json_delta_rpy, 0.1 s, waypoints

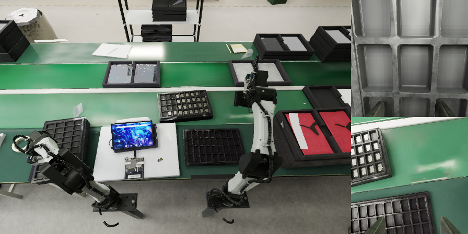R 395 -352 307, 55 -8 -83, -14 -99 0, 60. L 169 559 98, -6 24 -97, 99 17 -2, 57. Camera -146 -5 990, 55 -2 -83, -3 -100 1

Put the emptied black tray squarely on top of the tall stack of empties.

{"right": {"position": {"x": 0.0, "y": 0.1, "z": -0.3}, "rotation": {"roll": 0.0, "pitch": -0.2, "yaw": 0.1}}, "left": {"position": {"x": 1.8, "y": 0.9, "z": 19.5}, "rotation": {"roll": 0.0, "pitch": -0.4, "yaw": -0.2}}}
